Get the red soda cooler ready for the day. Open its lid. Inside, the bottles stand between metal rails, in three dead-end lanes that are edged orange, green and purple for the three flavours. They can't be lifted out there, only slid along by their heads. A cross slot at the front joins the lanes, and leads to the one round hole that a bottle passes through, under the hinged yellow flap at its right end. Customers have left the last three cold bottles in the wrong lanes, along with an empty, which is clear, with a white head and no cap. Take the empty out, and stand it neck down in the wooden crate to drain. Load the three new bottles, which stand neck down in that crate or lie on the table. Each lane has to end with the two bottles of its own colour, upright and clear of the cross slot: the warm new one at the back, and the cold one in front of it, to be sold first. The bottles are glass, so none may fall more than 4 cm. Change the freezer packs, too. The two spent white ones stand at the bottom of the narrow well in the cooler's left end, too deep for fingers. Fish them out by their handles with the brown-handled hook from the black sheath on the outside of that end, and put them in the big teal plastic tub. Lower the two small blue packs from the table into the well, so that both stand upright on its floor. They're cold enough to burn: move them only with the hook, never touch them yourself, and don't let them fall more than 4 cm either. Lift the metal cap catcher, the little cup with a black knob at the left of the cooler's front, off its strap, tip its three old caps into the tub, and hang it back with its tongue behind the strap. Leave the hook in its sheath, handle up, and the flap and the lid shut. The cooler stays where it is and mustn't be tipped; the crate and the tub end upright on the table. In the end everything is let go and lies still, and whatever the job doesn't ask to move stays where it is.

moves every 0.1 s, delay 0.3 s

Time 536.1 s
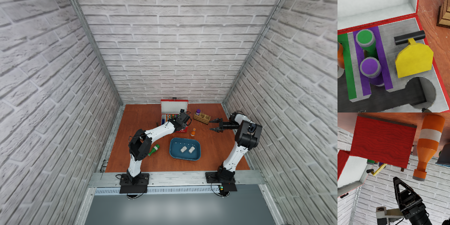C550 R582691373408532520487522403059 L520691383514573567597502478044

L468489532504492497500
L485493525504496497500
L497497522504499497500
L505497516503501497500
L506495511503501498500
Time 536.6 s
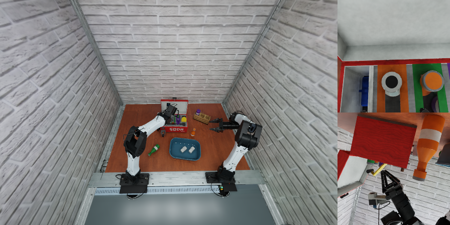C550 R582691373408532520487522403059 L496691397499573569600503498043

L506490508503501498500
L506487508504501497500
L505487507504501498500
L505489507503501498500
L504491505502501498500
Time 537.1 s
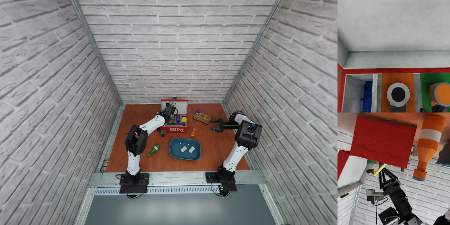C550 R582691373408532520487522403059 L496693400499573569600502499043

L503494504
hold
hold
hold
hold
